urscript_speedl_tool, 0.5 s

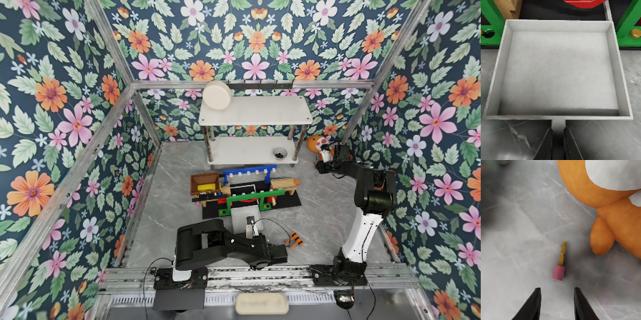R 440 859 651, -13 78 61, 98 1 19, 32. L 43 878 285, -13 71 70, 99 2 16, 12. Camera 908, 0 78 63, 100 0 0

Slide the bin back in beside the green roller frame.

speedl(in_tool([0.000, 0.000, 0.000, 0.00, 0.00, 0.00]), a=5) # right
rq_move(165) # right
speedl(in_tool([0.012, -0.001, 0.013, 0.00, 0.00, -0.01]), a=5) # left
rq_move(255) # left
